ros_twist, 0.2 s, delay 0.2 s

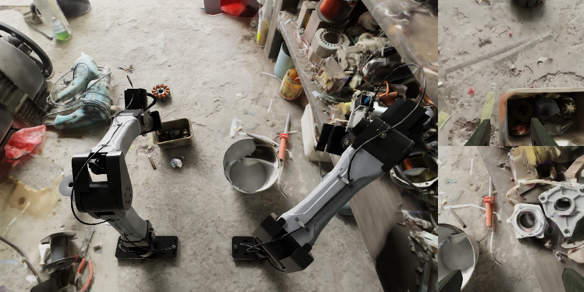R 226 -361 326, 56 -15 -81, -27 -96 -1, 92. L 426 215 107, 53 3 -85, 23 -97 12, 39. Camera -93 -34 858, 49 -1 -87, 1 -100 2

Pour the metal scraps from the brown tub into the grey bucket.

right_twist: {linear: {x: -0.001, y: 0.001, z: -0.002}, angular: {x: 0.00, y: 0.00, z: 0.00}}
right_gripper: {position: 0.092}
left_twist: {linear: {x: 0.002, y: 0.000, z: 0.002}, angular: {x: 0.00, y: 0.00, z: 0.00}}
left_gripper: {position: 0.038}
